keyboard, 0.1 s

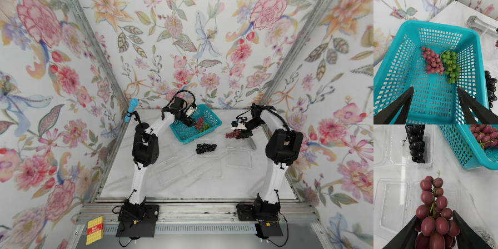R 340 695 490, -49 87 1, 0 -1 100, 55. L 30 660 587, 56 73 39, 61 -5 -79, 81. Camera 797, 0 77 64, 100 0 0

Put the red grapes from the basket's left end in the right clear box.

R> d2 f2 s1 x5 L> d1 w2
